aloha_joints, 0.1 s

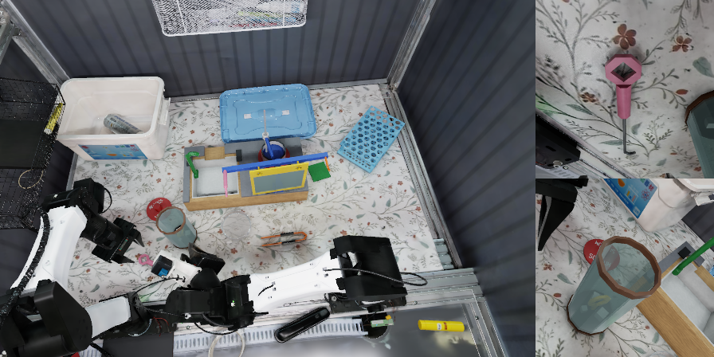R joints 93 102 67 -8 55 6, 122 136 175, 80 45 -40, 60 -65 46, 30. L joints 10 75 53 -79 13 -49, 158 293 104, -15 -25 -96, 86 -50 0, 40. Camera -91 -49 923, 46 -3 -89, -10 -99 -2
[0.174, 1.309, 0.922, -1.383, 0.231, -0.848, 0.43, 1.615, 1.773, 1.177, -0.147, 0.962, 0.111, 0.32]

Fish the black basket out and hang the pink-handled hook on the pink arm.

[0.143, 1.316, 0.802, -1.204, 0.240, -0.898, 0.43, 1.615, 1.773, 1.177, -0.147, 0.962, 0.111, 0.32]
